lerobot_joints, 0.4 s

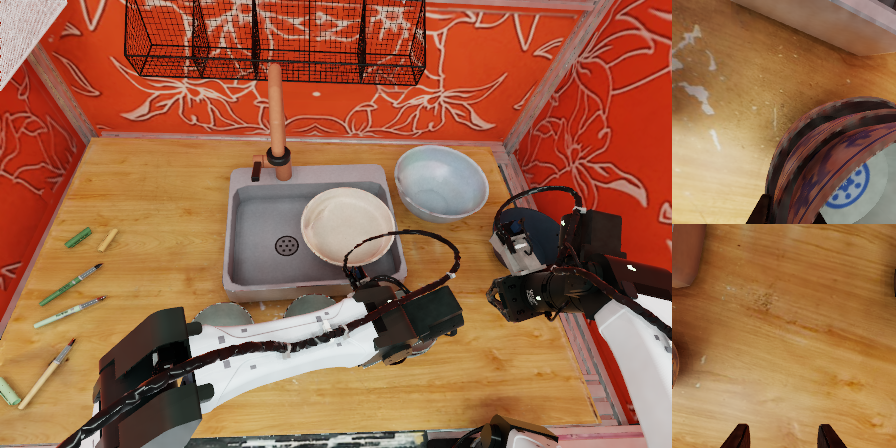R joints -15 65 54 -60 -11 -29, 241 -336 144, 36 9 -93, 28 -96 1, 37. L joints -71 123 101 -53 -14 -91, 195 -131 78, 31 -16 -94, 34 -90 26, 16. Camera 0 0 717, 56 -7 -83, -3 -100 7
{"right_j1.pos": -15.2, "right_j2.pos": 64.6, "right_j3.pos": 54.2, "right_j4.pos": -59.7, "right_j5.pos": -10.6, "right_j6.pos": -29.3, "right_grip.pos": 40, "left_j1.pos": -71.1, "left_j2.pos": 123.3, "left_j3.pos": 101.0, "left_j4.pos": -53.2, "left_j5.pos": -13.5, "left_j6.pos": -91.0, "left_grip.pos": 17}

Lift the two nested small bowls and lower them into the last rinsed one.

{"right_j1.pos": -15.2, "right_j2.pos": 64.6, "right_j3.pos": 54.2, "right_j4.pos": -59.7, "right_j5.pos": -10.6, "right_j6.pos": -29.3, "right_grip.pos": 41, "left_j1.pos": -70.3, "left_j2.pos": 123.4, "left_j3.pos": 100.5, "left_j4.pos": -52.0, "left_j5.pos": -13.4, "left_j6.pos": -90.7, "left_grip.pos": 0}
